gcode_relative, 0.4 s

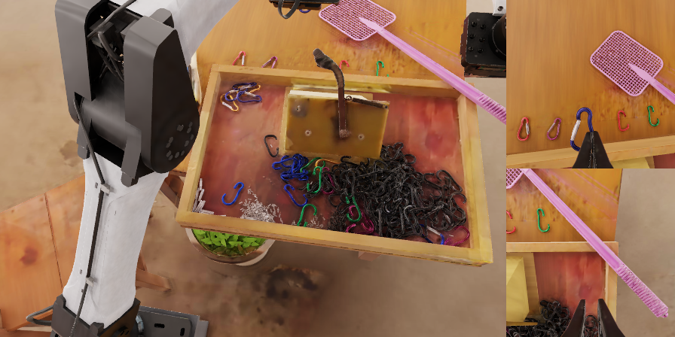R 420 -225 126, 28 0 -96, -1 -100 0, 14. L 537 17 124, 48 -9 -87, -7 -100 7, 3. Camera 53 2 554, 38 13 -92, 16 -98 -8

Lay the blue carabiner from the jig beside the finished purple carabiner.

T1 G91 G1 X0.0 Y0.0 Z0.0 A0.0 B0.0 C0.0 S13.3
T2 G91 G1 X1.6 Y-1.8 Z-70.8 A3.2 B6.8 C-0.3 S0.0
